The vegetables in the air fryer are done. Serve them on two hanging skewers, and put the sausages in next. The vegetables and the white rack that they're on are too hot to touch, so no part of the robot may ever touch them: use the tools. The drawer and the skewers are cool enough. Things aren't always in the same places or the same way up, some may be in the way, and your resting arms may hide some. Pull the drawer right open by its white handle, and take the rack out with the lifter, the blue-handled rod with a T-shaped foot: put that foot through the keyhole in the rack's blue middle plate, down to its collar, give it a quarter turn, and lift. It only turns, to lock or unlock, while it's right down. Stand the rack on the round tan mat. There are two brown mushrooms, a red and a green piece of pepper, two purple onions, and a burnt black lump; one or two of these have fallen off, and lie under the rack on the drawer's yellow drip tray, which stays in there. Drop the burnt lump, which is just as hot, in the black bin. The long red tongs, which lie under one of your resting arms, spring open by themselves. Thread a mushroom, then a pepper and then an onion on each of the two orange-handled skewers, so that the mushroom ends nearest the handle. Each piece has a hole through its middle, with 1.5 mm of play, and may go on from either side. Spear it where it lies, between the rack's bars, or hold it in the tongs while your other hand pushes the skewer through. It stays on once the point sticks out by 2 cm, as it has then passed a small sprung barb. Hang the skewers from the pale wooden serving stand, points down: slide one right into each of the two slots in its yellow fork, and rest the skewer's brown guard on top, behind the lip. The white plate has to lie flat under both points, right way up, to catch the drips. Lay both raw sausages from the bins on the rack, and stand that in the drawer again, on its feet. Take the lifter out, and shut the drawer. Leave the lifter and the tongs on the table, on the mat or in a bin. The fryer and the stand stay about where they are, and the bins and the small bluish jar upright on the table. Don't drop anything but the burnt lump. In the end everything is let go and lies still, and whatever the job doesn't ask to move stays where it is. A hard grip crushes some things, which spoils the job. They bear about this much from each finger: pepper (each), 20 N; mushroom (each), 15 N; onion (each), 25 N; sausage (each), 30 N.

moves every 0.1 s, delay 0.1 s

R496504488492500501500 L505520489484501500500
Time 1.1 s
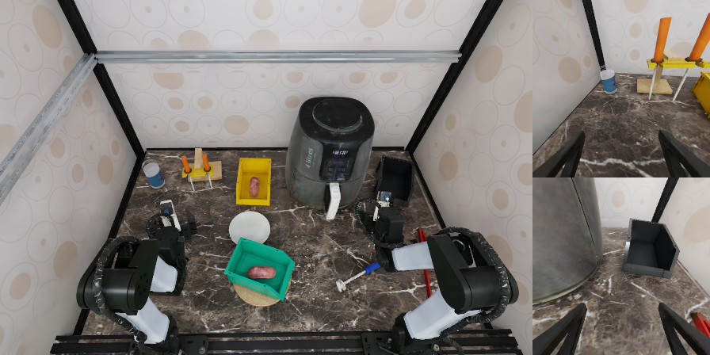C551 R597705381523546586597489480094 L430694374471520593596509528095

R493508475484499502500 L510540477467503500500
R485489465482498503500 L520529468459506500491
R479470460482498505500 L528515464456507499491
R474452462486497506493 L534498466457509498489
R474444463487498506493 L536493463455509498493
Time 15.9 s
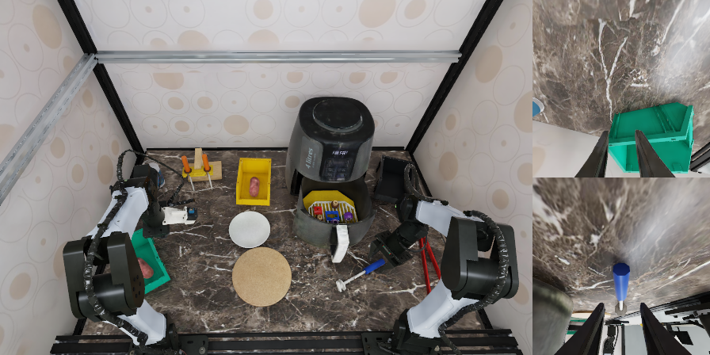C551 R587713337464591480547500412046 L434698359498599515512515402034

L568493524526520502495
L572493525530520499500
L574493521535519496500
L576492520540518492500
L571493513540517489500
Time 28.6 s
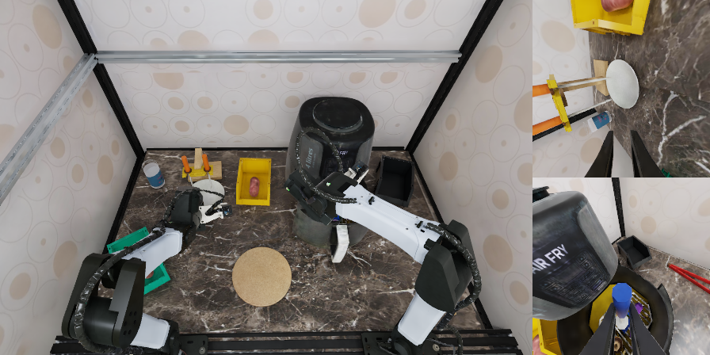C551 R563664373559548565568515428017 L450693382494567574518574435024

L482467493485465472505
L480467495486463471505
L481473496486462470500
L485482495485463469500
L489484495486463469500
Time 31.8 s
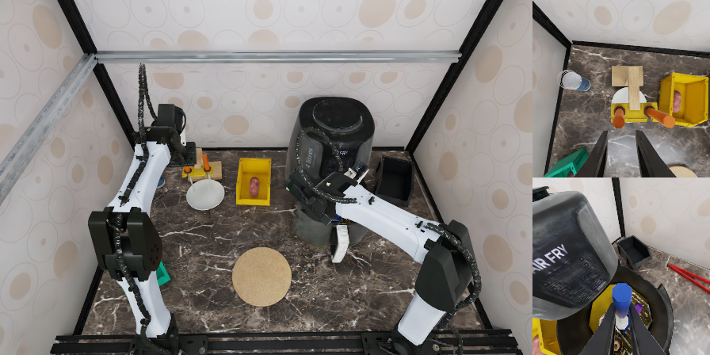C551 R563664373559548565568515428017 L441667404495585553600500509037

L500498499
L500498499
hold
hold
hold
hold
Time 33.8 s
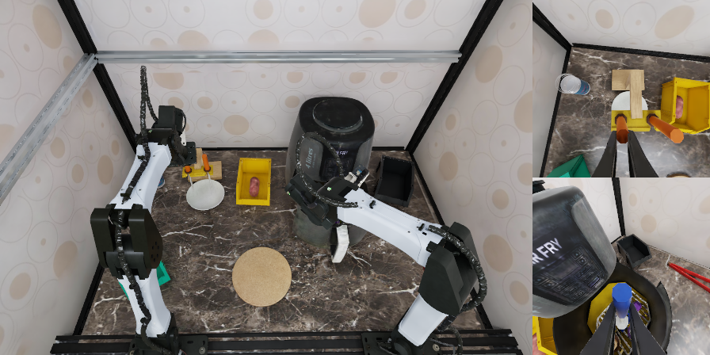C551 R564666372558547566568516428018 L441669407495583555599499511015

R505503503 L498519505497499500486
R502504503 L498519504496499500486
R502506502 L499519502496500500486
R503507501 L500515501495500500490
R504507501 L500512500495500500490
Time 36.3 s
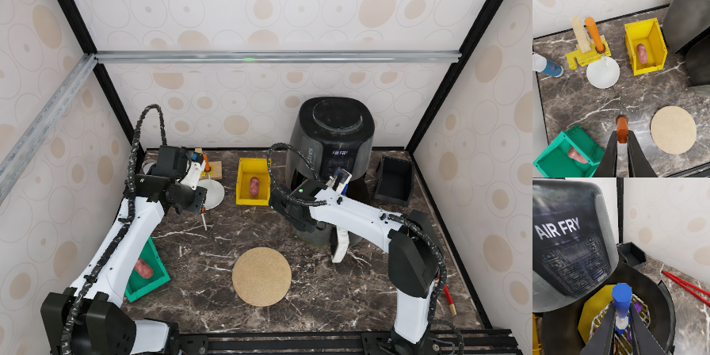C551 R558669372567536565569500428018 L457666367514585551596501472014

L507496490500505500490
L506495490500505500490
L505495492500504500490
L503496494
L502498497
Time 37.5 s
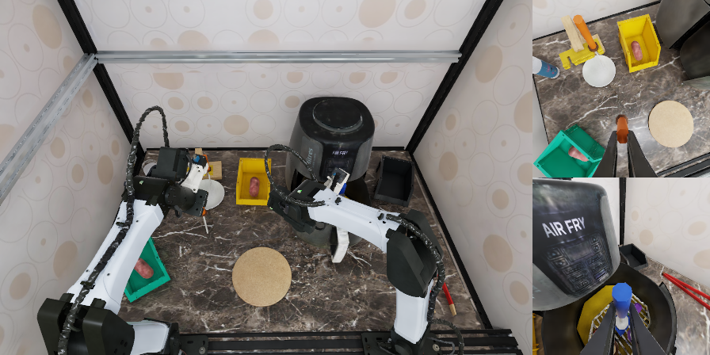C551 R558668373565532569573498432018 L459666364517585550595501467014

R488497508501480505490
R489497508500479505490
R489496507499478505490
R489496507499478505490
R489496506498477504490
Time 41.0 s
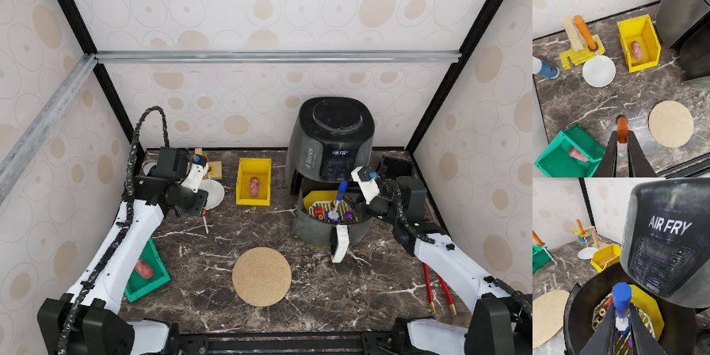C551 R559668374435535568573501569018 L459665364517585550595501467015

R496501494501494499490
R496501494501495499490
R496501494501496500490
R497501495500496500490
R497501495500496500490
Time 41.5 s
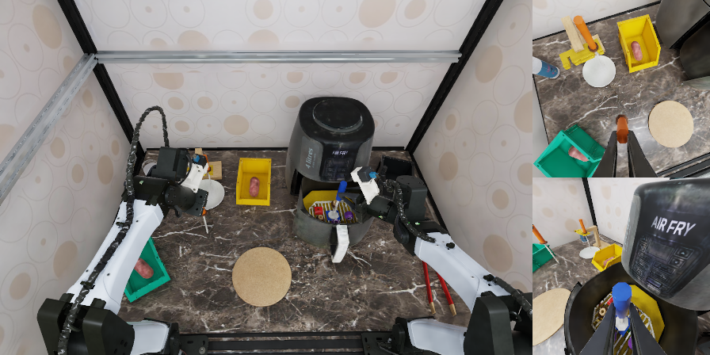C551 R559668374434535567571500570018 L459665364517585550595501467015

R497501496500497500490
R498501496
R498501497
R499501497
R499501497
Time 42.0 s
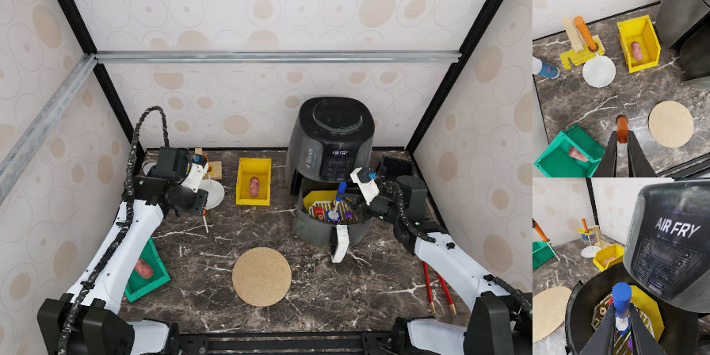C551 R558668373433535566570499572018 L459665364517585550595501467015

R499501497
R499502498
R499501498
R499502498
R499501498
R499501498
R499501498
R499501498
R500499498
R501495498499499502490
R502493498
R502490499499500502490
R502483501498502501490
R503477502498503501490
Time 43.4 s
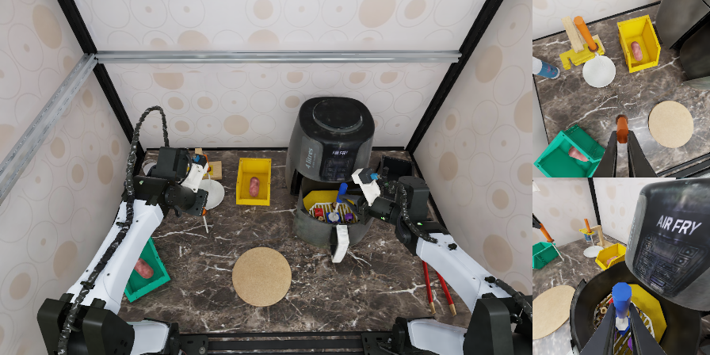C551 R559668371432536564569502573018 L459665364517585550595501467015

R501466503499505500490
R498455503501505501490
R497441502503504501490
R494429500506501502490
R494418499509500503490
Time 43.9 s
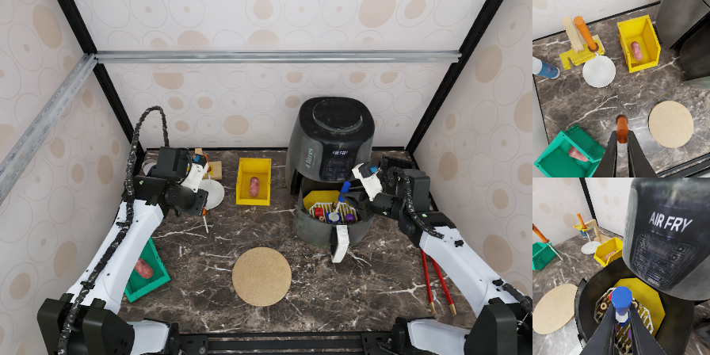C551 R560664372437546562573508568018 L459665364517585550595501467015

R495413499511499504490
R496410497512499504490
R495409495513499504490
R492411491514497504490
R490415488515496504490
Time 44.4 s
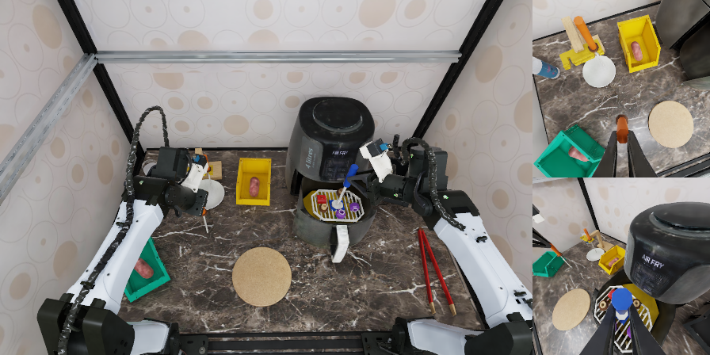C551 R560644370437547562573509567018 L459665364517585550595501467015

R478427481516490504490
R466436474517484505490
R459444468517480505490
R459442467520480506490
R460435467523480507490
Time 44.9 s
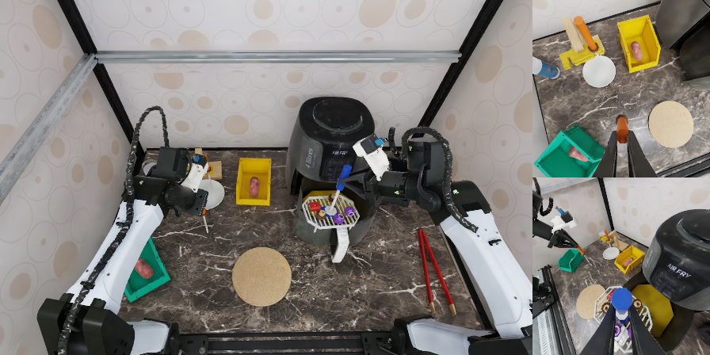C551 R549639359428550548562516577018 L459665364517585550595501467015

R459430468526479508490
R460432470527479509490
R460436472527479510490
R461444474526480511490
R462448476526480512490
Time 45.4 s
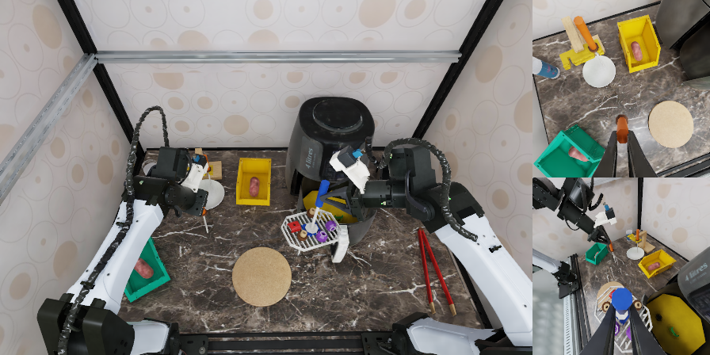C551 R534635344417548528539516591018 L459665364517585550595501467015

R462454480525480514490
R461461483525479515490
R461473487525479515490
R460480490524479516490
R460488495524479517490
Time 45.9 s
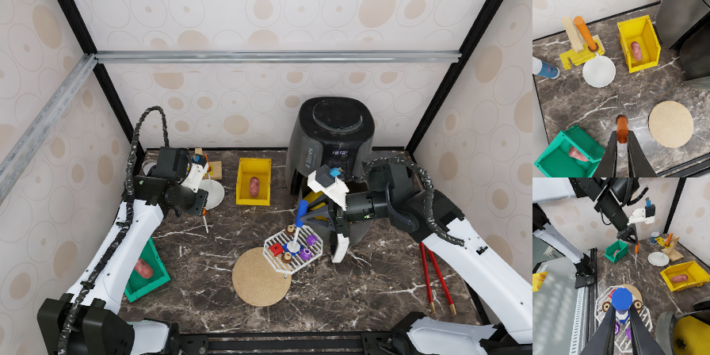C551 R521640333411545508516515598018 L459665364517585550595501467015

R459492498524479518490
R460496500524479518490
R460499501523478519490
R461502502522479519490
R461505502521479519490
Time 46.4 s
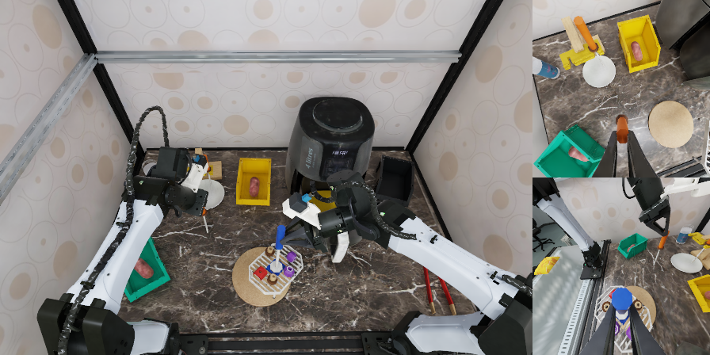C551 R511660330411544487494516599018 L459665364517585550595501467015

R465501502520482519490
R467497503519483519490
R474489506518488519490
R478485509518490519490
R483484510517493518490
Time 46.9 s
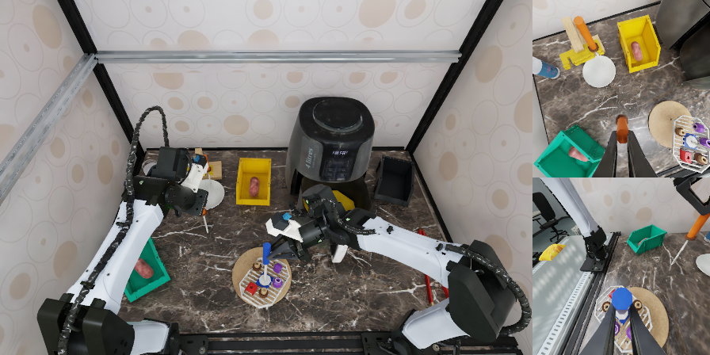C551 R505675328413543476480515597018 L459665364517585550595501467015

R484484511516494517490
R486484511515495516490
R488487511514496514490
R489490511513497512490
R490494512511498511490
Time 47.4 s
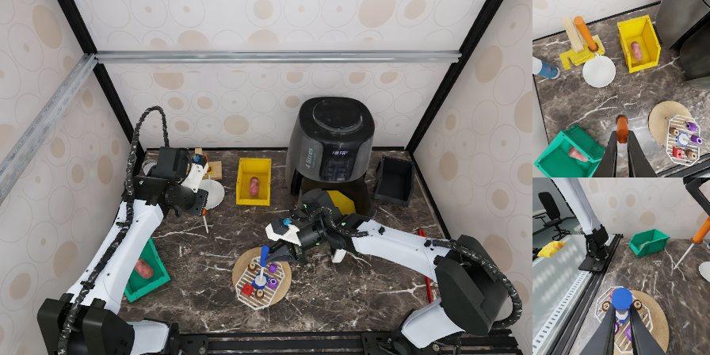C551 R503677328411538473475511596018 L459665364517585550595501467015

R491498513510499509490
R492502514510500507490
R493502515510501506490
R493502515510502505490
R494501516510502504490
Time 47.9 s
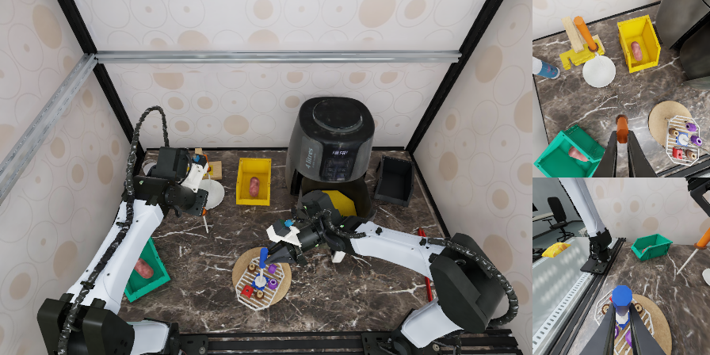C551 R503677327411533470471509595018 L459665364517585550595501467015

R494501516510503503490
R494501517510503503490
R494502516510503503490
R494501516510503502490
R495501515509504502490
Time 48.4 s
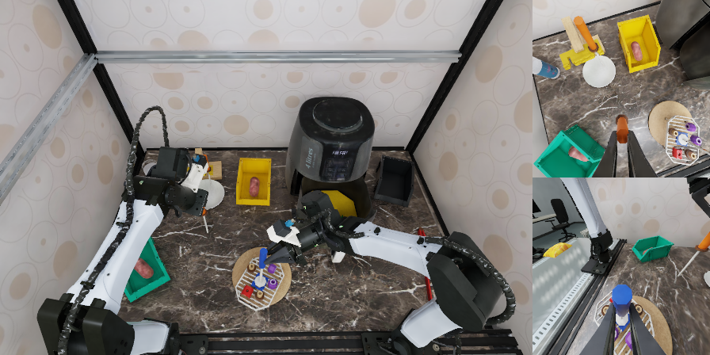C551 R502678327410532469470508595018 L459665364517585550595501467015

R495500515509504501490
R495500515509504501490
R496500514508504501490
R497500514508504501490
R497500514508504501490
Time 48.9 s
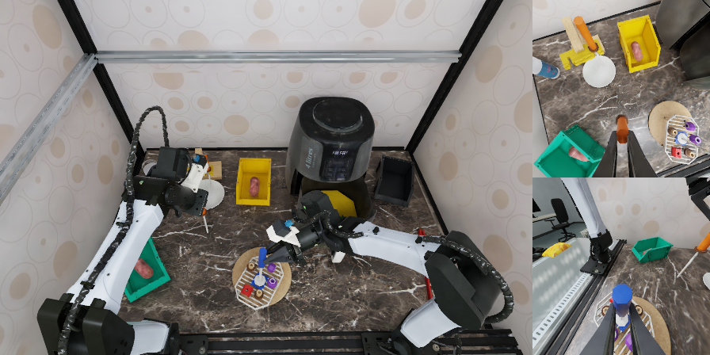C551 R502678327410531469470507595017 L459665364517585550595501467015

R497500513508504500490
R497500512507504500490
R498500510505503500490
R499500506502502500490
R500500504
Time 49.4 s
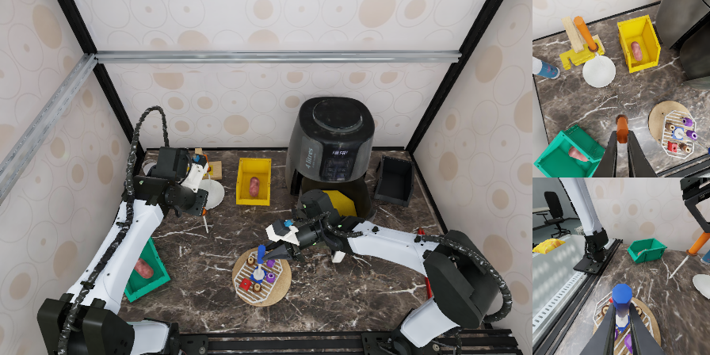C551 R501678330409532474472500596017 L459665364517585550595501467015

hold
hold
hold
R500501500499501497490
R500502500499502496490
R499500499499501495490
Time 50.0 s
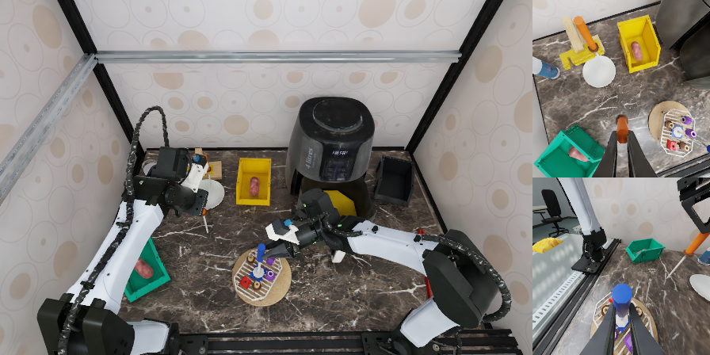C551 R501678331409533475473499596017 L459665364517585550595501467015

R498499496499499494490
R497497493499498494490
R496494490499496496490
R500492491498495499490
R503490495497495501490
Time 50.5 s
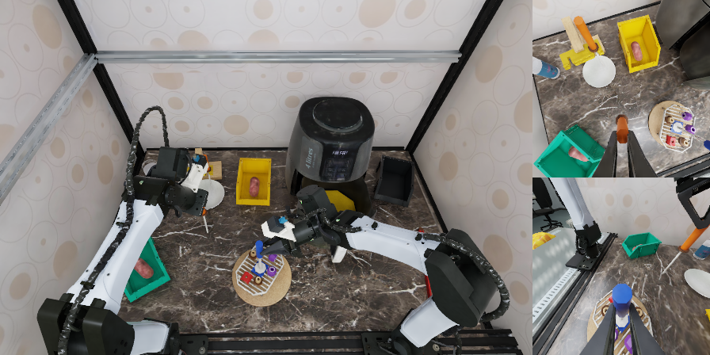C551 R500678333411540478475498597017 L459665364517585550595501467015

R505490497497496502490
R505490499497496503490
R503492497498496503490
R500495494498496504490
R500498492497496503490
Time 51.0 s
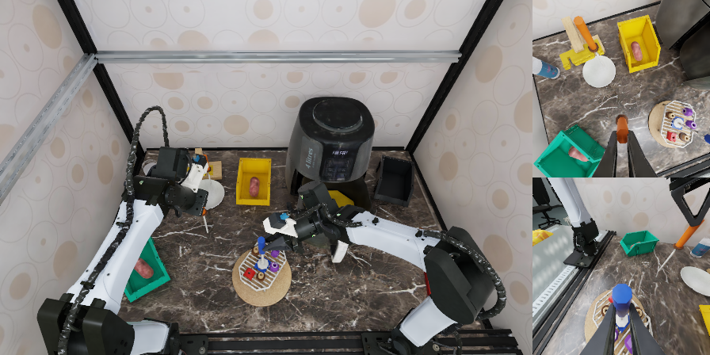C551 R502678336411541479476498597017 L459665364517585550595501467015

R500501491496496503490
R500501490496496503490
R499501490497496503490
R499501490497496502490
R499501490497496502490
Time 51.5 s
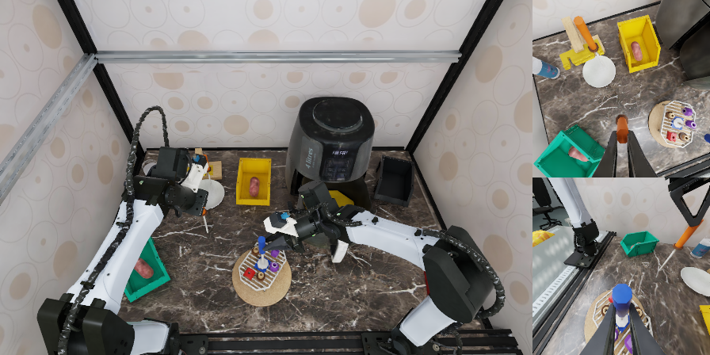C551 R502678336411540478475498597017 L459665364517585550595501467015

R499501490497496502490
R499501490497496502490
R499501490497496502490
R500501490497497501490
R500501491497497501490
R501501493497498500490
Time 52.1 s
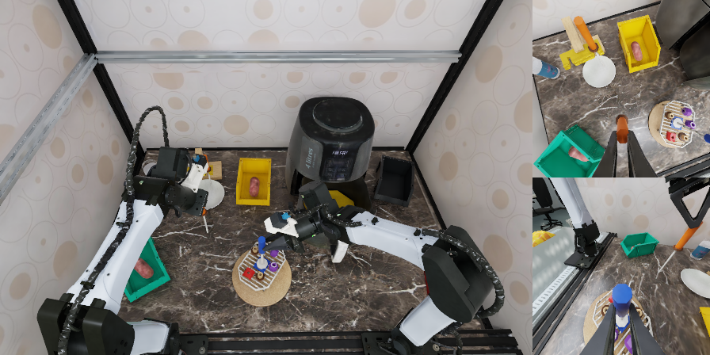C551 R502678336410539478475497597017 L459665364517585550595501467015

R501501493497498499490
R501501494497498499490
R501501494497499499490
R501501494497499499490
R501501494496499499490
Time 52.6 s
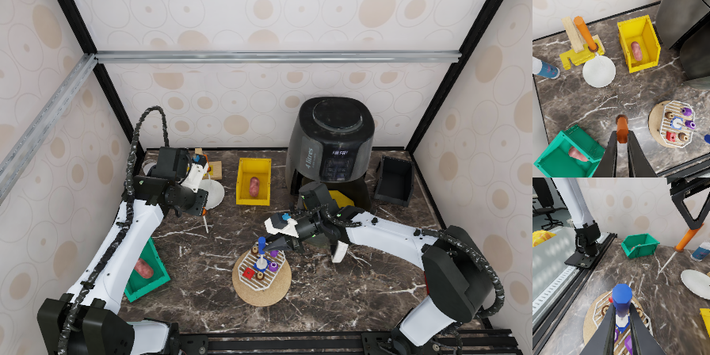C551 R502678336410538477474497596018 L459665364517585550595501467015

R501501494497499499490
R500501495497499499490
R500500496
R500500496
R500500496
R500500497
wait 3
R499498506499508500490
R497497512499516501490
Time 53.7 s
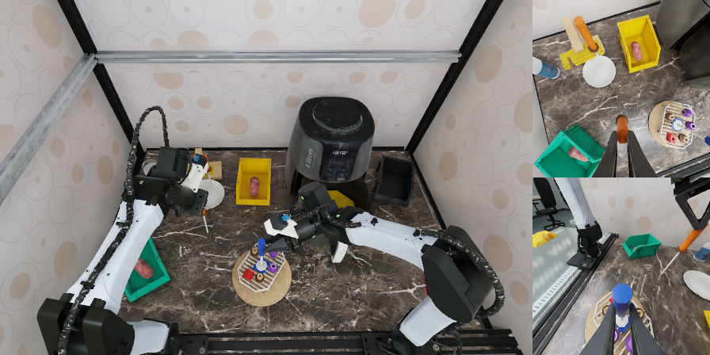C551 R502678335411538476474499596018 L459665364517585550595501467015

R497497512500521501490
R497497512501523501490
R498498513501523500490
R499498513501524500490
R500499513501524500490
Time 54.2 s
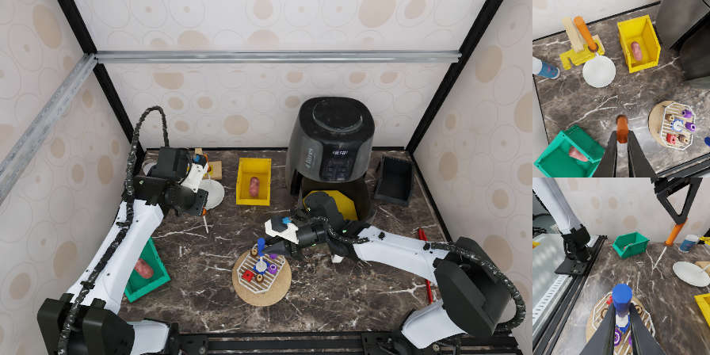C551 R501678335408538495494500600018 L459665364517585550595501467015

R502499513501524501490
R503500513500525501490
R503500512500525500490
R504501512500525500490
R505501512500524500490
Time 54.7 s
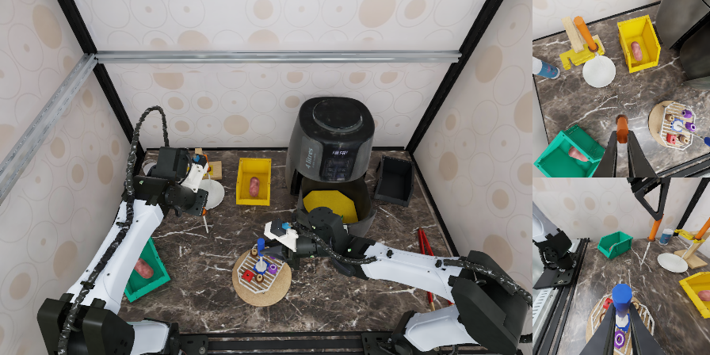C551 R501678335409538517519500598018 L459665364517585550595501467015

R506501512500524500490
R506502512500524500490
R507502512500525500490
R508502511500525500490
R508502511500524500490
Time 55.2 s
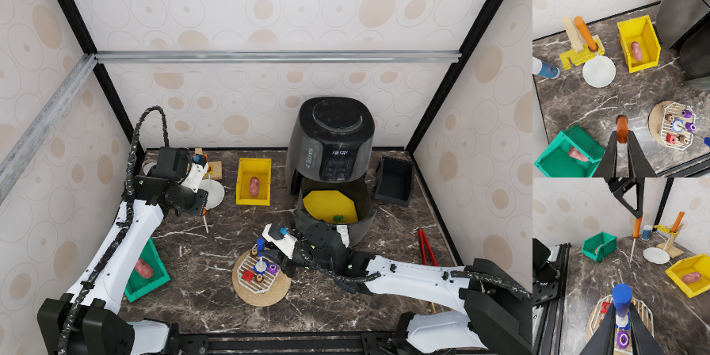C551 R501678335416538538541500591018 L459665364517585550595501467015

R509502511500524500490
R510503510500524500490
R510503510500524500490
R510503510500524500490
R510503510500523500490
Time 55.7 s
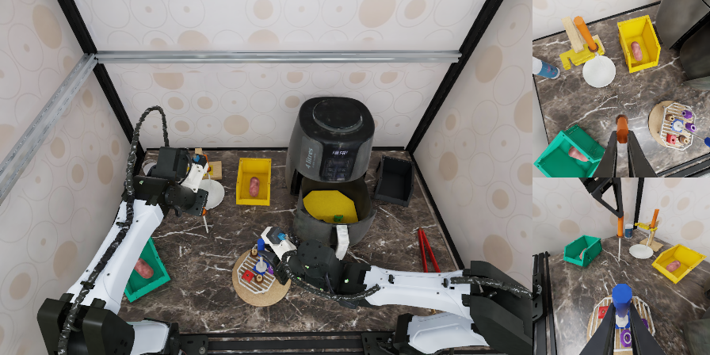C551 R502678334427538557562500579018 L459665364517585550595501467015

R509504509499523499490
R508503509499523499490
R508503508499523499490
R509503507499523499490
R509504506499522499490
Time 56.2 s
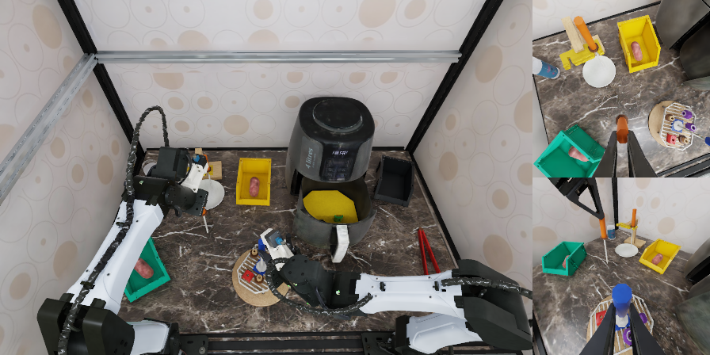C551 R502678335443537573579501562018 L459665364517585550595501467015

R509504505499522498490
R509505505500522498490
R510505504500521498490
R510506504500521498490
R511506504499521497490
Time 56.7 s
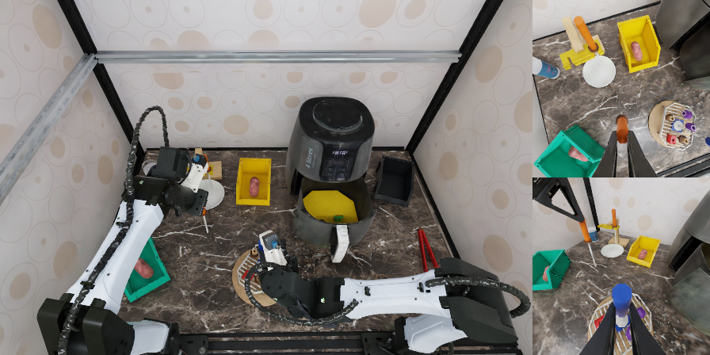C551 R502678334461537585591501541018 L459665364517585550595501467015

R510506503500520497490
R510506502500519496490
R507506502500515497490
R504505502499510497490
R501504502499507498490
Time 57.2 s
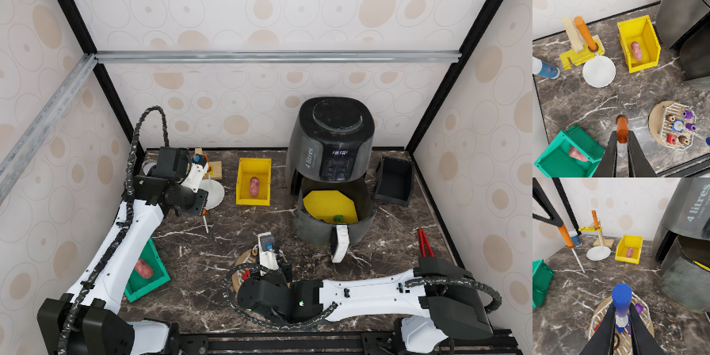C551 R502678334480537591598502521018 L459665364517585550595501467015

R498503502499505498490
R496503501499503498490
R497503502
R498503502
R497503502
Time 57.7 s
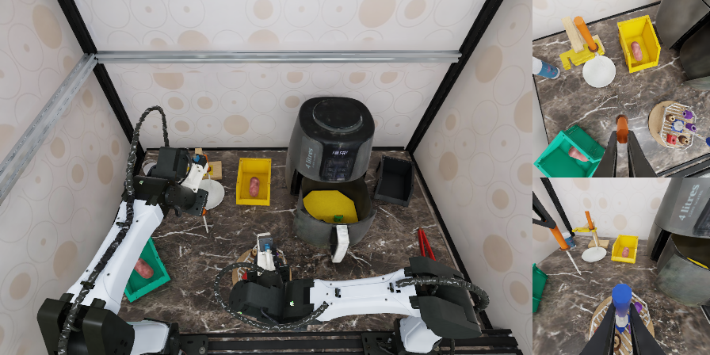C551 R502678334484537592599502516018 L459665364517585550595501467015

R497503502
R497503502
R497503502
R497503502
R498502502
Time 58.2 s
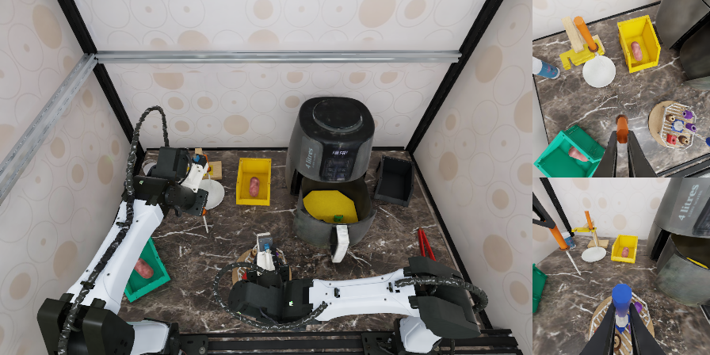C551 R502678334485537592599501516018 L459665364517585550595501467015

R498502501
R498502501
R498502501
R498502501
R498502501
R498502501
R499502501
R499502501
R499502501
R498501501500498500490
R498499501500497500490
R499499501499497500490
R501499501498497501490
